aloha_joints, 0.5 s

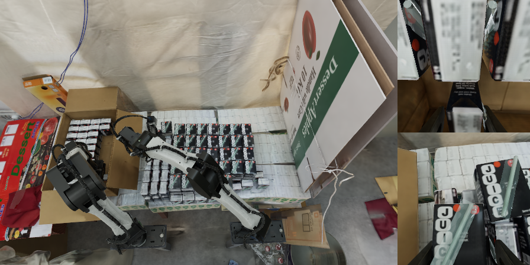R joints 57 143 129 -58 34 56, 381 175 84, 61 -10 -79, -10 -99 4, 65. L joints 38 110 62 -42 0 -53, 248 425 -10, -1 -1 -100, 100 3 -1, 43. Camera -81 3 967, 49 -2 -87, -4 -100 0
[0.663, 1.922, 1.076, -0.737, -0.001, -0.930, 0.45, 0.987, 2.491, 2.251, -1.015, 0.594, 0.977, 0.69]

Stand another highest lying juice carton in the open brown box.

[0.663, 1.921, 1.074, -0.737, -0.001, -0.928, 0.45, 0.983, 2.489, 2.261, -0.993, 0.583, 0.966, 0.67]
